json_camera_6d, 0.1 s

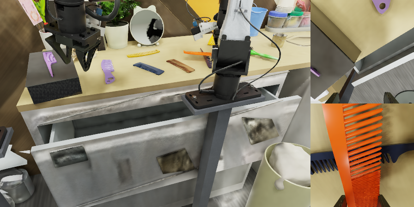R 239 -188 750, -1 86 51, 18 -50 85, 35. L -192 -100 501, -15 73 67, 92 35 -18, 52. Camera 302, -1 -83 -56
{"right": {"position": [0.239, -0.188, 0.750], "rotation": [-0.984, -0.097, 0.149, 0.177, -0.501, 0.847], "gripper": 0.035}, "left": {"position": [-0.192, -0.100, 0.501], "rotation": [0.366, -0.589, 0.721, 0.918, 0.354, -0.176], "gripper": 0.052}}

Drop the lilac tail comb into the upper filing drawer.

{"right": {"position": [0.235, -0.209, 0.751], "rotation": [-0.984, -0.096, 0.149, 0.177, -0.540, 0.823], "gripper": 0.000}, "left": {"position": [-0.247, -0.153, 0.533], "rotation": [-0.060, -0.675, 0.736, 0.994, 0.027, 0.106], "gripper": 0.052}}
